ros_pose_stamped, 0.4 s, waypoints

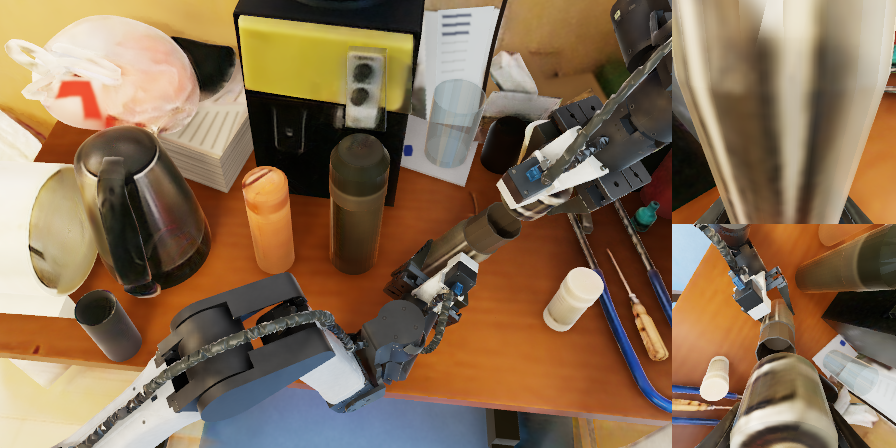R 295 -240 290, 23 31 -92, 83 44 35, 57. L 342 -177 63, 86 -50 2, -46 -80 -39, 60. Camera -84 -3 735, 59 -2 -81, -1 -100 1
right_pose: {position: {x: 0.2953, y: -0.2401, z: 0.2895}, orientation: {x: 0.492, y: 0.849, z: 0.193, w: 0.023}}
right_gripper: {position: 0.0568}
left_pose: {position: {x: 0.3423, y: -0.1767, z: 0.0626}, orientation: {x: 0.627, y: -0.313, z: 0.712, w: 0.045}}
left_gripper: {position: 0.0604}

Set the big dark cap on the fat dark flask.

right_pose: {position: {x: 0.2953, y: -0.2401, z: 0.2897}, orientation: {x: 0.491, y: 0.849, z: 0.193, w: 0.023}}
right_gripper: {position: 0.0158}
left_pose: {position: {x: 0.3472, y: -0.1665, z: 0.0815}, orientation: {x: 0.620, y: -0.302, z: 0.723, w: 0.036}}
left_gripper: {position: 0.0197}
